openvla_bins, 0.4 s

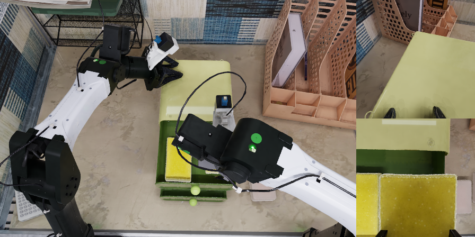R 96 69 619, 5 1 100, 100 0 -5, 55. L -6 -136 750, 87 -4 49, 28 86 -43, 35. Camera 858, -1 -43 -90

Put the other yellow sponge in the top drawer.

121 128 129 128 129 128 134 128 128 128 128 128 128 97
